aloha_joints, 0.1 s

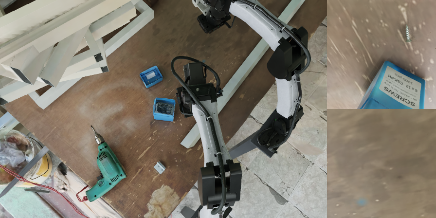R joints -9 120 116 -77 1 6, 433 -303 155, 16 -4 -99, -27 -96 0, 18. L joints -42 111 95 -62 -7 80, 325 -35 123, 25 -4 -97, -82 52 -23, 27. Camera 182 244 1135, 17 -21 -96, -76 -65 0
[-0.740, 1.937, 1.654, -1.082, -0.129, 1.403, 0.30, -0.159, 2.091, 2.024, -1.347, 0.026, 0.112, 0.20]

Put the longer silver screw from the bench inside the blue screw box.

[-0.768, 2.009, 1.689, -1.073, -0.141, 1.465, 0.28, -0.189, 2.026, 1.995, -1.354, 0.010, 0.085, 0.21]
